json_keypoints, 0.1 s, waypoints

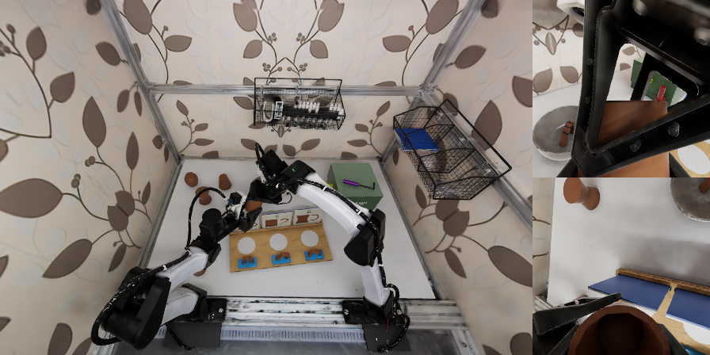R 323 102 228, 18 52 -83, 20 -85 -49, 56. L 308 112 204, 70 -70 -11, -70 -71 11, 56. Camera -124 55 898, 63 1 -77, 1 -100 -1
{"right": {"points": [301.6, 39.4, 328.0, 315.4, 134.1, 246.3, 330.3, 69.8, 209.4]}, "left": {"points": [224.2, 196.6, 216.4, 282.1, 85.3, 207.6, 334.8, 139.0, 199.5]}}

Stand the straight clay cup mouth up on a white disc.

{"right": {"points": [301.1, 40.1, 327.3, 314.8, 132.1, 244.1, 328.4, 74.1, 210.3]}, "left": {"points": [223.1, 196.3, 215.4, 274.5, 78.3, 207.0, 340.2, 145.7, 196.3]}}
